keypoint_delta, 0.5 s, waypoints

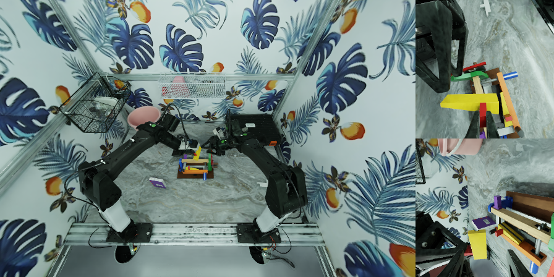R -5 598 412, -85 52 11, 53 85 1, 50. L -76 588 379, 68 73 -3, -24 18 -95, 8. Camera 808, 0 78 63, 100 0 0

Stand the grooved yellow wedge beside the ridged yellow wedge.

R504491496496490497498499503 L500500500502499508498501492
